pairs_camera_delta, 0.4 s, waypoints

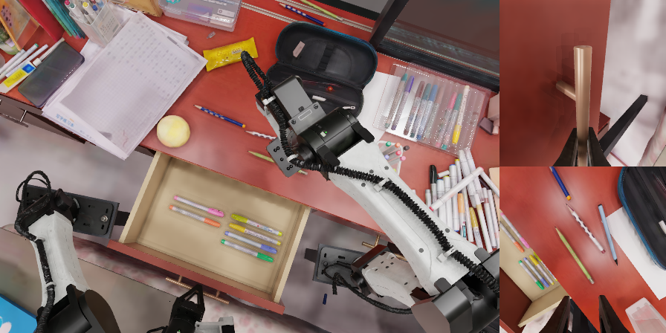R 77 -36 746, -11 -1 99, 80 -59 8, 28. L -123 295 922, 24 -53 81, -25 77 58, 9. Camera 1027, 0 -17 -99

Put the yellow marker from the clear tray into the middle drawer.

R: position x=+160 y=-45 z=-15 rotation rx=-1.2 ry=+4.0 rz=+25.0 grip=+1 | L: position x=+0 y=+0 z=+0 grip=-9
